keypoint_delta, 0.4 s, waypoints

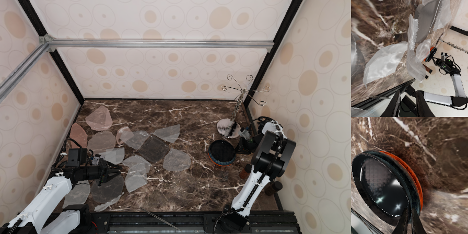R 342 845 446, -49 87 6, 86 50 -8, 4. L -245 781 311, 77 56 31, 34 -77 55, 25. Camera 893, 1 78 63, 100 -2 0

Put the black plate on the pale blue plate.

R499509498504501498496497499 L500500500502497502498504497
